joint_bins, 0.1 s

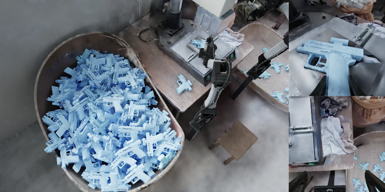R joints -14 78 97 -84 -5 -12, 273 -373 304, 44 -1 -90, -1 -100 0, 93. L joints -45 105 57 20 -1 0, 362 -40 125, 63 -62 -47, -70 -71 0, 39. Camera -111 961 1319, 35 -30 -89, -65 -76 0

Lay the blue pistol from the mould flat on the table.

128 128 128 128 128 128 255 128 125 128 129 128 128 0
